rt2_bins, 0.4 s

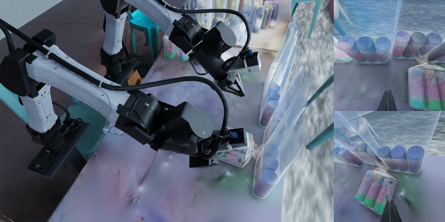R 544 -125 139, 68 41 -60, 26 -91 -32, 0. L 550 99 129, 75 -7 -66, -2 -100 7, 0. Camera 540 -419 606, -29 60 -75, 93 36 -8

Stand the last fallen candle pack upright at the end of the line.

0 128 131 114 128 128 128 255 129 117 100 119 138 103 255
